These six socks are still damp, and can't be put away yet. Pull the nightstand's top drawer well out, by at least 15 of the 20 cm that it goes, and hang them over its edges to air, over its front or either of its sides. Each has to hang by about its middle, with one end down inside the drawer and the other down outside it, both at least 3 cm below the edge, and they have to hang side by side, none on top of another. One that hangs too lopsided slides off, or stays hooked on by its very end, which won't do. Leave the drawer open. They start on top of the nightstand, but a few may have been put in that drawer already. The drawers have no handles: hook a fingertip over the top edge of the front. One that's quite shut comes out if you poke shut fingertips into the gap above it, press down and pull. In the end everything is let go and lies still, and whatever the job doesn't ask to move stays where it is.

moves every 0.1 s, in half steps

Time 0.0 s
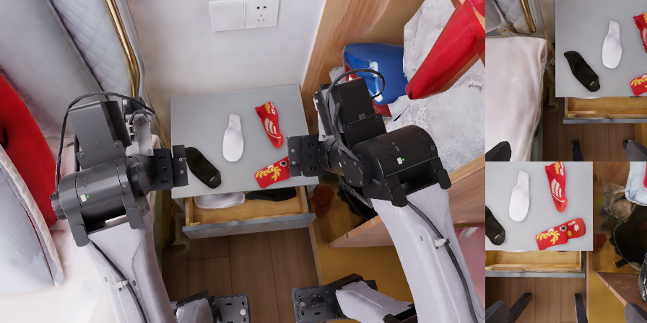C567 R537636313494589546600502510092 L459633307494586550599501510092

R493524495497486492500
R483550490492472485500
R469594479486446472489
R457618474485422464489
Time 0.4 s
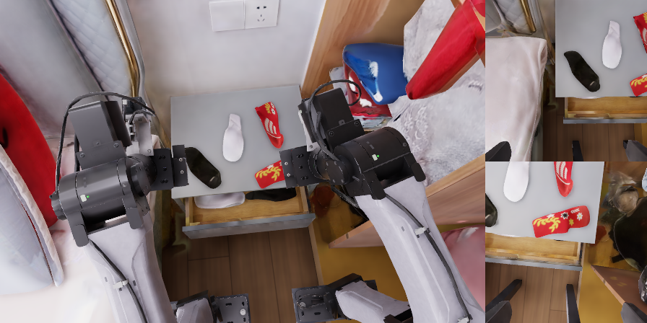C567 R534648310496593536597495525085 L459633307494586550599501510092

R451630473485406464486
R451630477487400466491
R448628482488396472488
R444634482484392473492
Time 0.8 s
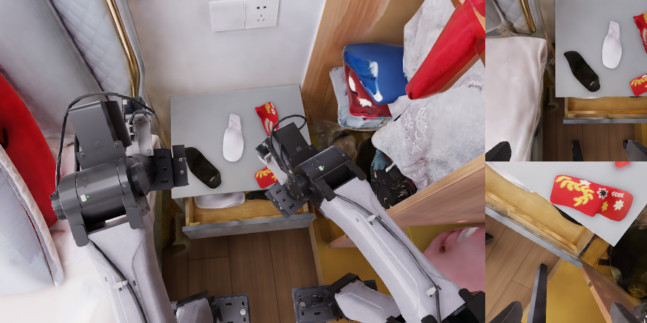C567 R528672304499598521571485568069 L459633307494586550599501510092

R442642484481388479488
R440648481478388483492
R442644482477394491488
R442638482479398495492
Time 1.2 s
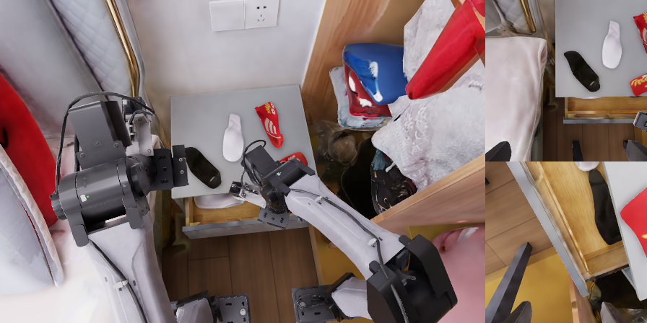C567 R521696300503600506526493596054 L459633307494586550599501510092

R452626485484416500493
R460618486487432504500
R471604490493456505500
R479594495497472508500
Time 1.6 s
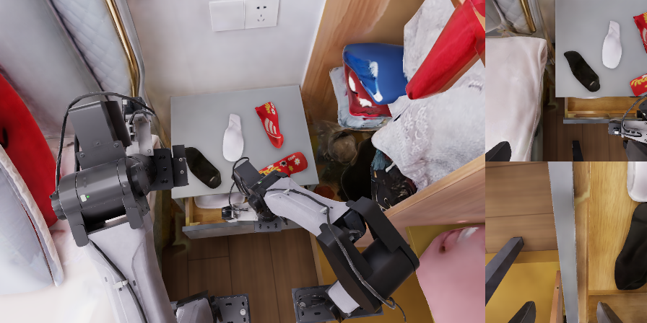C567 R516715298504600500496501600050 L459633307494586550599501510092

R484570496499484506500
R486550498499490506500
R488526498499492504500
R493514493497494504500
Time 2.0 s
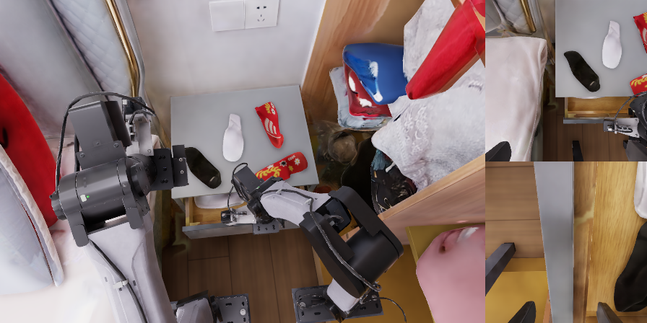C567 R515722299501600502492498600050 L459633307494586550599501510092

R498508486494494501500
R503508482492496499500
R503508480492496499500
R505508480492496499500
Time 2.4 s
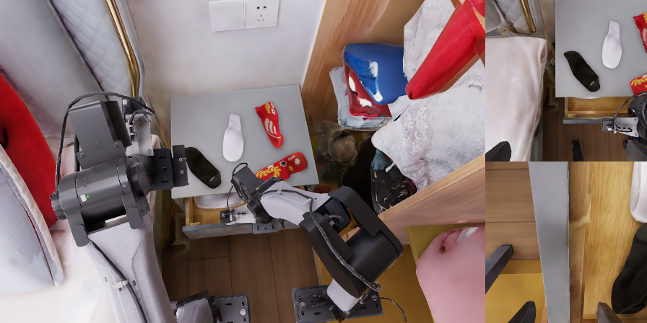C567 R514723299500600502492498600050 L459633307494586550599501510092

R505506482492496497500
R504506486494498497500
R503502490
R503500492
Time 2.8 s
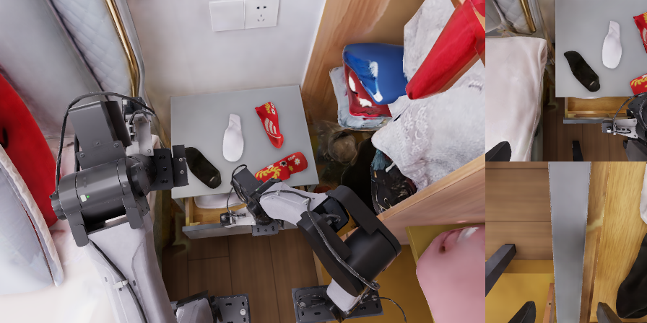C567 R514724298500600500490500600050 L459633307494586550599501510092

R505500495
R505500495
R505500495
R505500497
R502500498
R502500498
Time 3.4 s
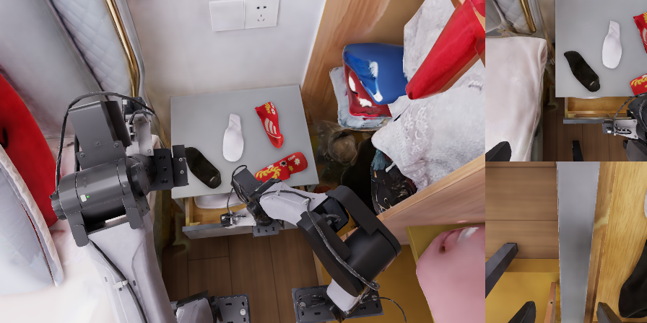C567 R514724297501600499490501600050 L459633307494586550599501510092

R503500492498500500500
R504500486
R508502473494500499500
R507502465494500499500
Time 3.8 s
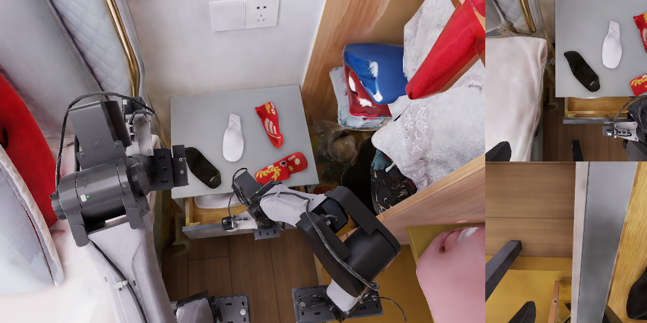C567 R516725295503600497489503599050 L459633307494586550599501510092

R506498456496500499495
R508496443496500499495
R511496421492502499500
R513494409490502499500
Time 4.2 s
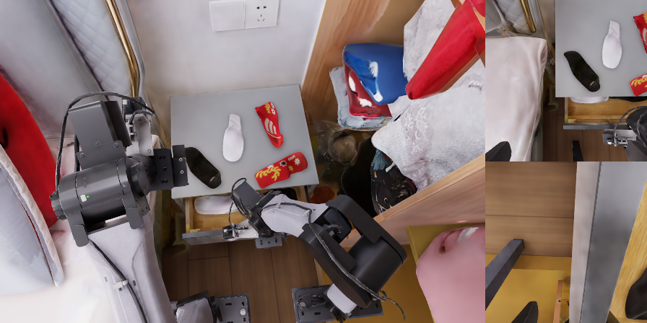C567 R516725289503600499487502599046 L459633307494586550599501510092

R514492405492504499500
R514492405492506501500
R513492411492508501500
R512490419494510501500
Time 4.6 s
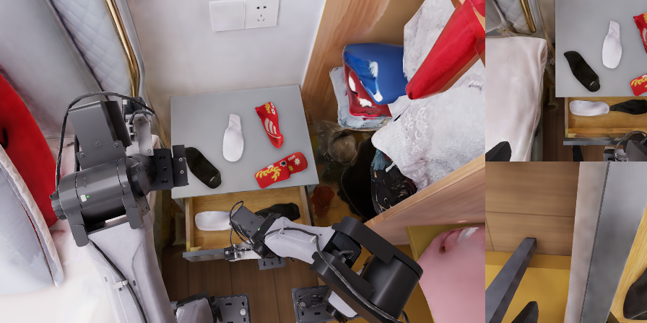C567 R518725278504600499485502599046 L459633307494586550599501510092

R509490437494510501500
R505490450495510503500
R503490468495510503500
R502492474497510504500
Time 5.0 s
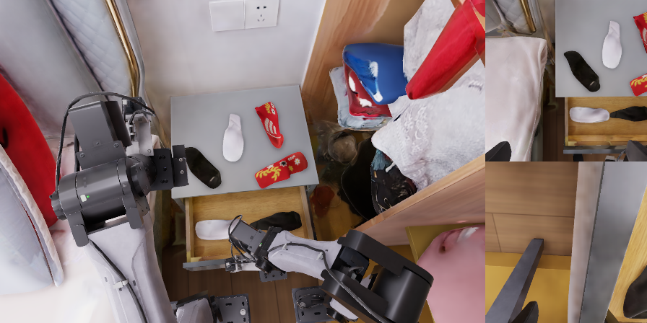C567 R518724270504600499486502599045 L459633307494586550599501510092

R501492482496508501500
R502492484496508501500
R502492484496506501500
R502492484496504501500
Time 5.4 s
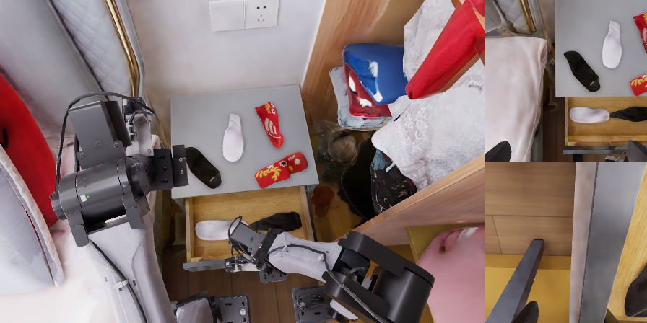C567 R518724270504600500488501599045 L459633307494586550599501510092

R502492484496504501500
R502492484493504503500
R502494484494502501500
R504496484494500501500
